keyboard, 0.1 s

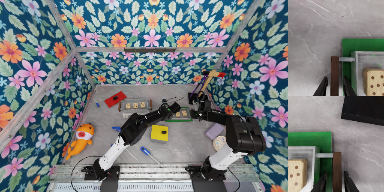R 406 772 444, -1 83 56, 100 0 1, 28. L 157 768 440, 0 83 56, 100 -1 1, 28. Camera 804, 0 77 63, 100 0 0

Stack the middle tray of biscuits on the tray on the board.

R> r12 L> a1 r11
